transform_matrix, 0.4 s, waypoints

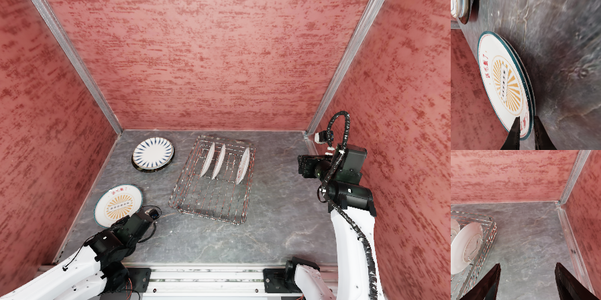R 326 -354 295, 85 -1 -53, -1 -100 0, 59. L 185 321 52, 61 44 -66, -52 -41 -75, 16. Camera -53 -61 799, 63 -1 -77, 0 -100 1
right matrix: 0.530 -0.010 0.848 0.326 -0.005 -1.000 -0.009 -0.354 0.848 0.001 -0.530 0.295; gripper: 0.059
left matrix: 0.597 -0.519 0.612 0.185 -0.802 -0.407 0.438 0.321 0.022 -0.752 -0.659 0.052; gripper: 0.016

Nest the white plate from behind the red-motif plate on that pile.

right matrix: 0.526 -0.009 0.850 0.326 -0.003 -1.000 -0.009 -0.354 0.850 0.002 -0.526 0.295; gripper: 0.060
left matrix: 0.573 -0.531 0.624 0.180 -0.801 -0.524 0.290 0.289 0.173 -0.665 -0.726 0.131
